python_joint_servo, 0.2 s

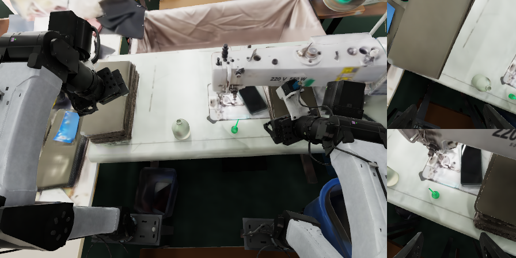R joints -13 65 50 -45 -26 -28, 284 -217 164, 54 33 -77, 40 -91 -11, 71. L joints 0 85 96 -82 -4 -29, 304 242 257, 31 7 -95, 48 -87 9, 84. Camera -1 -27 693, 45 8 -89, 4 -100 -7
right.servo_j([-0.225, 1.128, 0.872, -0.782, -0.458, -0.481])
right.gripper.move(0.071)
left.servo_j([0.002, 1.489, 1.668, -1.438, -0.067, -0.514])
left.gripper.move(0.084)

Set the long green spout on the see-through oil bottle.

right.servo_j([-0.221, 1.168, 0.716, -0.504, -0.613, -0.595])
right.gripper.move(0.067)
left.servo_j([-0.034, 1.541, 1.671, -1.455, -0.101, -0.746])
